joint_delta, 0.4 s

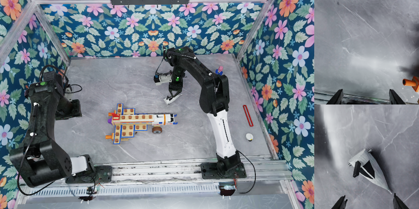R joints 24 136 129 -84 -7 -59, 405 -101 93, -11 9 -99, 99 -11 -12, 59. L joints 15 73 66 -74 2 6, 224 365 173, 14 3 -99, 17 -99 -1, 54. Camera -148 10 877, 51 -2 -86, -3 -100 1

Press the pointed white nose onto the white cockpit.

R482466457549449256500 L500500500500500500499
